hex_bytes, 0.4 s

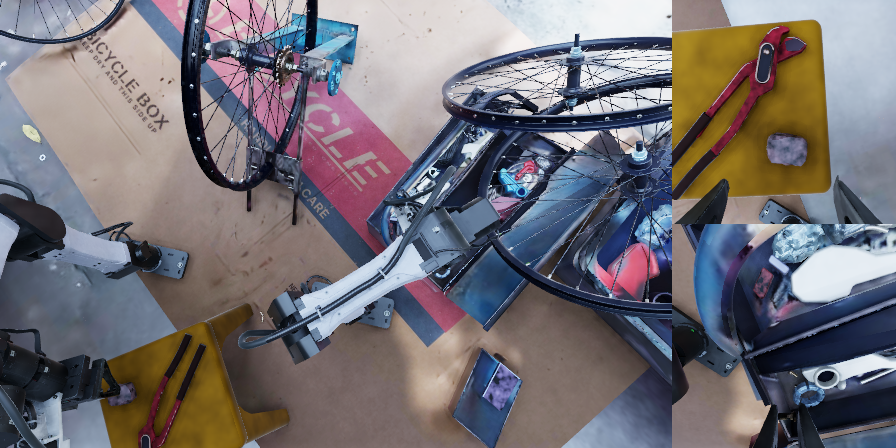R 77 819 98, -2 100 8, 89 -2 46, 12. L -485 681 -156, 14 90 -42, -96 2 -28, 74. Camera 1013, -11 98 18, 99 11 0

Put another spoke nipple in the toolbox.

78A820A048A877B906ED680080080080080080031D
